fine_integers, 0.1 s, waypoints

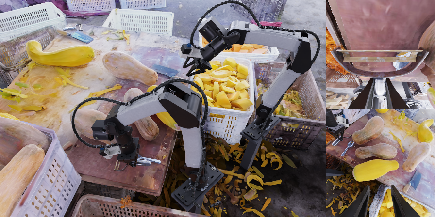R 293 -7 592, 47 50 -73, 85 -47 22, 44. L 219 352 370, -13 -12 -98, 65 -76 1, 23. Camera -281 673 1210, 53 -50 -69, -68 -73 1
29297,-665,59201,-23148,-15052,-10645,4430,21872,35153,36969,28695,10571,-2499,2305

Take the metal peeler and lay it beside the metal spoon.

29374,-629,59107,-23239,-15024,-10710,4464,21972,35945,33502,28956,10413,-2521,1738
